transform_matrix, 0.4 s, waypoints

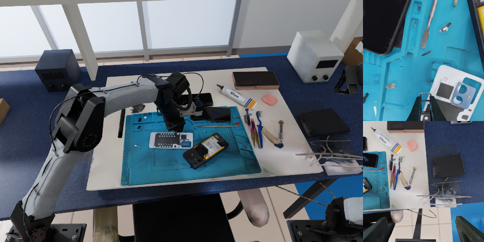R 275 -438 310, 45 2 -89, 2 -100 -2, 92. L 372 19 28, 7 -30 -95, -96 -29 2, 13. Camera -157 19 710, 64 -1 -77, -1 -100 0
right matrix: 0.891 0.020 0.453 0.275 0.011 -1.000 0.023 -0.438 0.453 -0.015 -0.891 0.310; gripper: 0.092
left matrix: 0.283 -0.957 0.067 0.372 -0.910 -0.290 -0.296 0.019 0.303 0.023 -0.953 0.028; gripper: 0.013

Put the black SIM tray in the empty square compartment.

right matrix: 0.891 0.020 0.453 0.275 0.011 -1.000 0.023 -0.438 0.454 -0.015 -0.891 0.310
left matrix: 0.620 -0.751 0.226 0.398 -0.695 -0.660 -0.285 0.039 0.363 0.019 -0.932 0.060; gripper: 0.008
